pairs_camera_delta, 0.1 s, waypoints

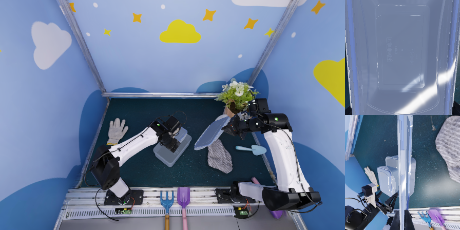R 258 70 704, -53 19 83, 59 78 20, 2. L -16 166 824, 17 40 90, 79 49 -37, 86. Camera 885, 3 -63 -78

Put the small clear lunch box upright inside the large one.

R: position x=+1 y=+0 z=+1 rotation rx=-0.3 ry=-0.5 rz=+0.1 grip=-2 | L: position x=+6 y=+2 z=+13 rotation rx=+0.9 ry=+0.0 rz=+0.0 grip=-40
